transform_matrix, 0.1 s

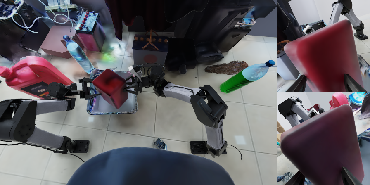R 315 83 193, -23 97 1, 88 21 -43, 63. L 299 221 204, 10 -99 3, -95 -11 -31, 66. Camera 53 -2 749, 37 1 -93, 1 -100 -1
right matrix: 0.425 0.876 -0.227 0.315 0.087 0.210 0.974 0.083 0.901 -0.433 0.013 0.193; gripper: 0.063
left matrix: -0.309 -0.946 0.103 0.299 -0.004 -0.107 -0.994 0.221 0.951 -0.308 0.029 0.204; gripper: 0.066

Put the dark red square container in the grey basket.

right matrix: 0.347 0.909 -0.231 0.304 0.020 0.239 0.971 0.102 0.938 -0.341 0.065 0.199; gripper: 0.060
left matrix: -0.475 -0.866 0.155 0.310 -0.014 -0.168 -0.986 0.216 0.880 -0.470 0.068 0.207; gripper: 0.062
